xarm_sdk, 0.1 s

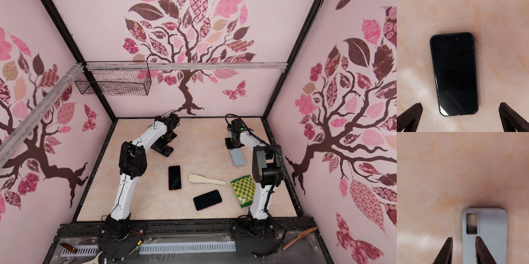R 443 -265 59, 36 6 -93, 16 -99 0, 25. L 462 152 69, 19 26 -95, 79 -61 -1, 92. Camera -127 -41 893, 64 -2 -77, -3 -100 0
right.set_servo_cartesian([442.8, -264.9, 59.3, -180.0, -21.3, 9.2])
right.set_gripper_position(231)
left.set_servo_cartesian([462.4, 151.5, 69.4, -179.5, -18.7, 52.0])
left.set_gripper_position(843)

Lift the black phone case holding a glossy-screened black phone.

right.set_servo_cartesian([442.8, -264.7, 59.2, -180.0, -21.3, 9.3])
right.set_gripper_position(234)
left.set_servo_cartesian([467.9, 166.4, 72.3, -179.3, -19.9, 56.2])
left.set_gripper_position(850)
